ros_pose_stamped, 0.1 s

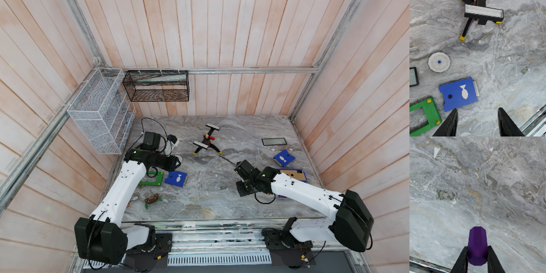R 203 -127 81, 26 13 -96, 28 -96 -6, 22. L 292 191 189, 38 -43 -82, -49 -85 21, 46. Camera -117 59 880, 63 -1 -78, -2 -100 0
right_pose: {position: {x: 0.2026, y: -0.1267, z: 0.0808}, orientation: {x: -0.980, y: -0.136, z: -0.140, w: 0.049}}
right_gripper: {position: 0.0218}
left_pose: {position: {x: 0.2920, y: 0.1911, z: 0.1894}, orientation: {x: 0.929, y: -0.216, z: 0.246, w: 0.172}}
left_gripper: {position: 0.0465}

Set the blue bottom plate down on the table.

right_pose: {position: {x: 0.1776, y: -0.1504, z: 0.0677}, orientation: {x: -0.985, y: -0.164, z: -0.053, w: 0.012}}
right_gripper: {position: 0.0087}
left_pose: {position: {x: 0.3013, y: 0.2037, z: 0.1812}, orientation: {x: 0.919, y: -0.252, z: 0.276, w: 0.124}}
left_gripper: {position: 0.0467}
